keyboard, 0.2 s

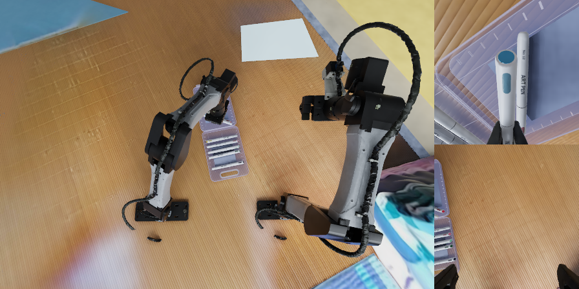R 292 578 296, 0 88 47, 100 -1 1, 93. L -1 831 375, 2 100 3, 34 -3 94, 11. Camera 878, 0 95 30, 100 0 0

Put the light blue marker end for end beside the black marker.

L> d6 r1 s29 e5 x6
